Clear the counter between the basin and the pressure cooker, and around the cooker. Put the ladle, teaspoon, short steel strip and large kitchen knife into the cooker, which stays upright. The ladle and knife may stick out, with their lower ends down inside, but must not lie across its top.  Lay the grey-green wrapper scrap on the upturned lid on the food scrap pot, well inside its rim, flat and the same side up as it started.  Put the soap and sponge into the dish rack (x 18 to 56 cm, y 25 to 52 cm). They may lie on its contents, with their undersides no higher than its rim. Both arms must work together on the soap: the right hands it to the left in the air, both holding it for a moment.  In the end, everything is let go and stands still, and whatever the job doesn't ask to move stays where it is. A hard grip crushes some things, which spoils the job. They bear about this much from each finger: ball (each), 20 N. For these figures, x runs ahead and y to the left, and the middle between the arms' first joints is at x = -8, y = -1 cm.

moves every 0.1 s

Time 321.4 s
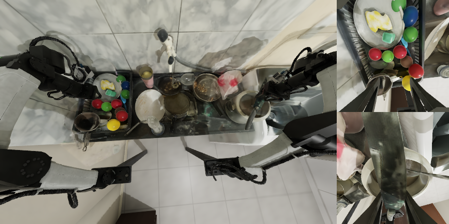C574 R638616305500600499590499457041 L409612302501599515600500490063

R501491501
R501497501
R500501502
R499502502
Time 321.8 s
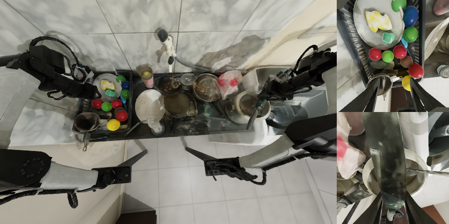C574 R639614305501600501590499457041 L409612302501599515600500490063

R499502502
R499502502
R499502502
R499502501
R499502501
hold
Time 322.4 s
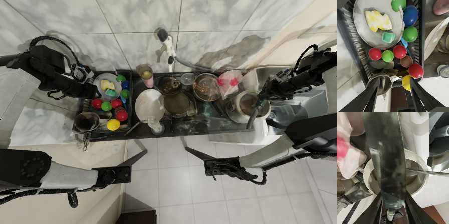C574 R639614305501600502590500457041 L409612302501599515600500490063

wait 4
R504493504502500496490
R507484507504499492490
R511469514509499487490
R515453519514499483490
R517437526520499479490
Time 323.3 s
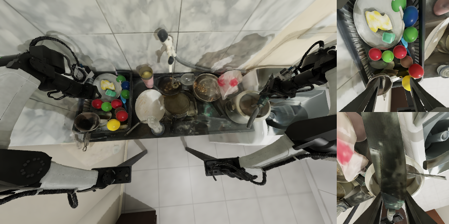C574 R641610308506599508590498457041 L409612302501599515600500490063

R517425531524499476490
R516422535526499475490
R517423538528500475490
R518429540527501476490
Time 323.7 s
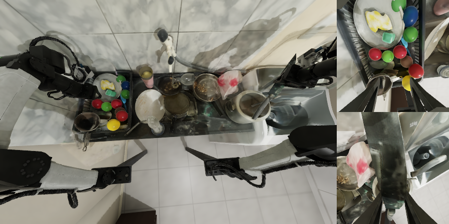C574 R643592317522593530590492458041 L409612302501599515600500490063

R519431541527502477490
R519433542527503478490
R518435541528504479490
R517437540528505481490
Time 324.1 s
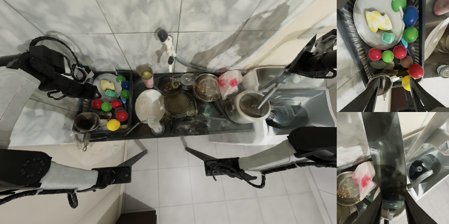C574 R647582327534582546589487457041 L409612302501599515600500490063

R517437540528505481490
R517437540528506482490
R517437540529507483490
R517440541529507484490
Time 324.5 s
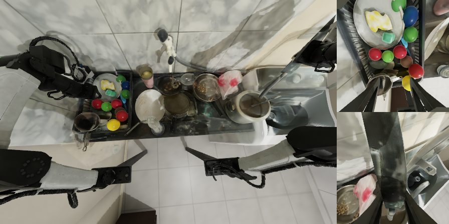C574 R649573336542569559588486454041 L409612302501599515600500490063

R517447543529508485490
R518457543527509487490
R518466545526509488490
R519485545523510491490
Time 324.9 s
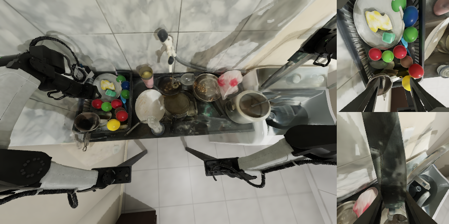C574 R652566345550555567585487449041 L409612302501599515600500490063

R519499545520510492490
R518517539515510495490
R517533535510510497490
R515546527506510500490
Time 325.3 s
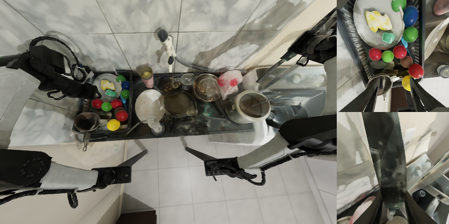C574 R656575353553551568582488444041 L409612302501599515600500490063

R514551523504510501490
R511548517503510502490
R510543515504510501490
R509537512505510501490
